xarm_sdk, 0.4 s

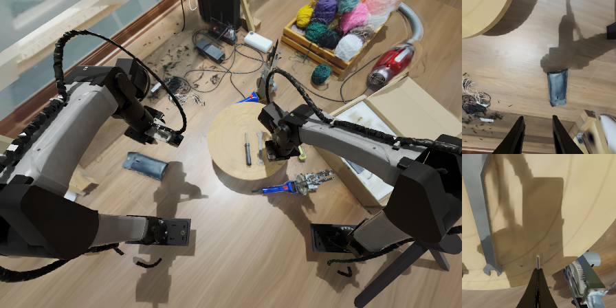R 265 -96 154, -5 -5 -100, 16 -99 4, 2. L 289 307 258, -1 1 -100, -92 39 1, 35. Camera 77 57 762, 31 3 -95, 3 -100 -2
right.set_servo_cartesian([264.8, -95.8, 154.5, 177.9, 3.3, 9.2])
right.set_gripper_position(19)
left.set_servo_cartesian([289.3, 306.6, 257.6, 179.2, 0.0, -112.8])
left.set_gripper_position(320)

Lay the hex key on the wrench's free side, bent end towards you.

right.set_servo_cartesian([267.4, -88.5, 151.0, 179.6, 1.1, 1.1])
right.set_gripper_position(0)
left.set_servo_cartesian([289.4, 306.6, 257.8, 179.2, 0.0, -112.8])
left.set_gripper_position(328)
